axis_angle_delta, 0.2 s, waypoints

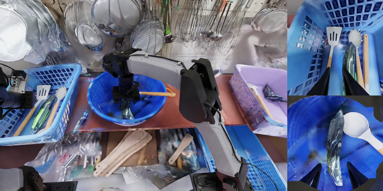R 328 35 76, 10 6 -99, 17 -98 -4, 66. L 333 450 100, 61 19 -77, 13 -98 -14, 31. Camera -69 -5 558, 67 -6 -74, -6 -100 3

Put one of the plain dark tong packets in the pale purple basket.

right position: -0.2 0.0 0.3; rotation: 0.65 0.49 -0.58 0.3; gripper: 6.6
left position: -1.4 -5.9 2.0; rotation: -0.81 0.57 0.08 6.0; gripper: 3.2
